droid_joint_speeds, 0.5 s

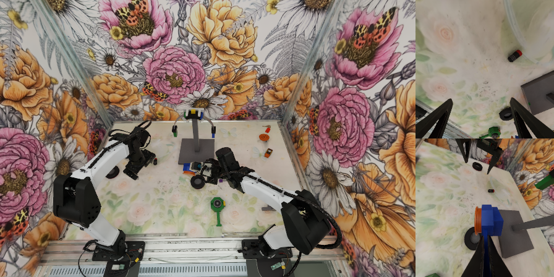R joints 34 81 47 -4 -25 -44, 283 -25 156, 36 76 -54, 91 -17 37, 7. L joints -13 96 79 -68 -3 -72, 312 239 126, 10 3 -99, 85 -52 7, 94. Camera -140 -58 887, 64 -1 -77, -1 -100 0

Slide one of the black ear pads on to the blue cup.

[-0.33, 0.32, 0.35, -0.38, -0.59, 0.72, 1.00, 0.42, 0.22, -0.04, 0.26, -0.43, 0.04, 0.00]
